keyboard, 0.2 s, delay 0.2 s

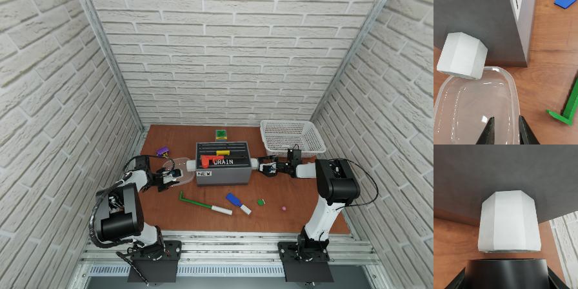R 251 791 541, -81 41 43, 3 -69 72, 66. L -191 778 435, 64 67 39, 24 31 -92, 26. Camera 865, 1 76 65, 100 -2 0

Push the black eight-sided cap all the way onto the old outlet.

R> a3 r1 x5
